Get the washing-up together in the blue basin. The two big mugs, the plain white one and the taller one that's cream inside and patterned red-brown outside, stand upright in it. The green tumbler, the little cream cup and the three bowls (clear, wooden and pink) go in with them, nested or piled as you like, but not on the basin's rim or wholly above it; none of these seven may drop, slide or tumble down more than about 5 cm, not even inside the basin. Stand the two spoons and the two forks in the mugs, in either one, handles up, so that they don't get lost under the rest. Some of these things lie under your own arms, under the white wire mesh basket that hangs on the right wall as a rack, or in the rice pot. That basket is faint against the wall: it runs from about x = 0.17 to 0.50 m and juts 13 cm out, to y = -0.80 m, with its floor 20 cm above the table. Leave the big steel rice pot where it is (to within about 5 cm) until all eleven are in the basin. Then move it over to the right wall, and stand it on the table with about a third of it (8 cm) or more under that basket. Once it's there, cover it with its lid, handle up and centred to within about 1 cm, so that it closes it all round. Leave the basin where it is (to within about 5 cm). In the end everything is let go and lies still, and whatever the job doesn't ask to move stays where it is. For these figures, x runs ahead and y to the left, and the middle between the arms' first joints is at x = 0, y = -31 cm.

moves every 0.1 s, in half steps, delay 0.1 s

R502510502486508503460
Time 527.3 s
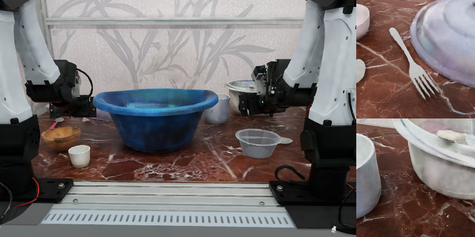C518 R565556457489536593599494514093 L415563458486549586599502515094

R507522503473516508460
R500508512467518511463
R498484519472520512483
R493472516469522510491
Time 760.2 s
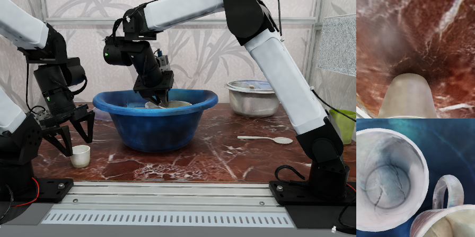C518 R492548431525582552595489472021 L443567390531595492527499596075

L503518495
L501516496
L501516494
L500516492494498501500
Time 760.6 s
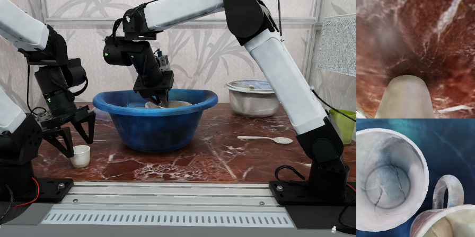C518 R492548431525582552595489472021 L443568391531595492527499596075

L501512494
L502506498
hold
hold
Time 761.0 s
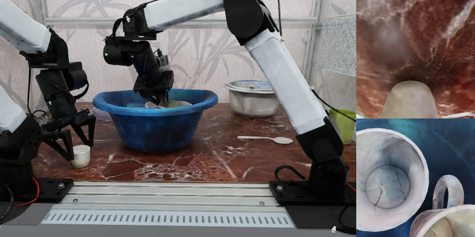C518 R492548431525582552595489472021 L443569390531595491526501597075

hold
hold
L491476496
L484454493496504501500
L482434500498502500500
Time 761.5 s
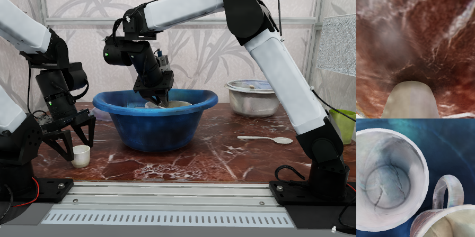C518 R492548431525582552595489472021 L442568389530595489526503597075

L482424510502502500500
L486446503
L491470494
L494486489
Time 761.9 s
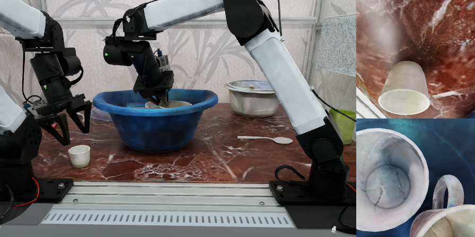C518 R492548431525582552595489472021 L441560391531595491525501597075

L494488493
L496488499
L498488500
L498490502
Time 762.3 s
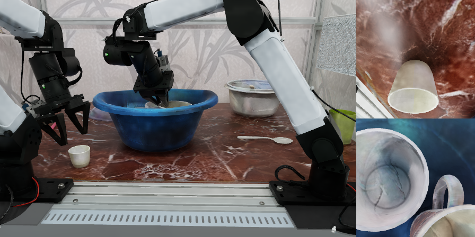C518 R492548431525582552595489472021 L440559390531595489526503597075

L499492504
L498496502
hold
hold
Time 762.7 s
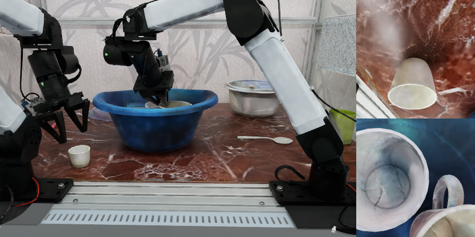C518 R492548431525582552595489472021 L440558390531595490527502596075

hold
L507518503502498500500
L511532504
L515542503504498499500
L513540502
L511536504
